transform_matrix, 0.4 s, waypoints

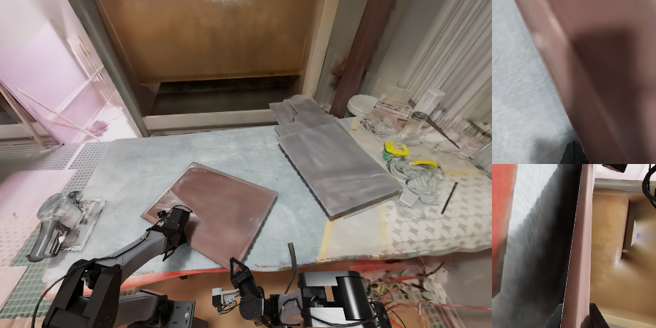R 146 81 61, 84 51 -19, 13 16 98, 18. L 243 348 16, 30 39 -87, 54 -82 -18, 0. Camera -54 19 825, 66 2 -75, 1 -100 -2
right matrix: -0.528 0.131 0.839 0.146 0.847 0.156 0.508 0.081 -0.065 0.979 -0.193 0.061; gripper: 0.018
left matrix: 0.786 0.538 0.303 0.243 0.414 -0.824 0.387 0.348 0.458 -0.178 -0.871 0.016; gripper: 0.000

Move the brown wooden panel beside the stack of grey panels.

right matrix: -0.535 0.131 0.835 0.134 0.844 0.027 0.536 0.073 0.047 0.991 -0.125 0.098; gripper: 0.014
left matrix: 0.748 0.456 0.483 0.296 0.353 -0.889 0.293 0.299 0.563 -0.049 -0.825 0.033
